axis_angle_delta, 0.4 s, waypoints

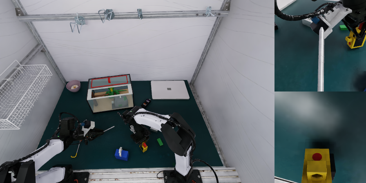R 165 -97 60, -28 -13 -95, 54 -84 -4, 26. L 214 145 125, 24 -93 -26, -97 -25 0, 16. Camera -129 -75 856, 67 0 -74, -2 -100 -2

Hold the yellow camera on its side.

right position: -0.4 -0.7 0.2; rotation: -0.95 0.30 0.01 2.3; gripper: 0.0
left position: 0.0 0.0 0.0; rotation: -0.05 0.99 0.16 0.1; gripper: 0.0
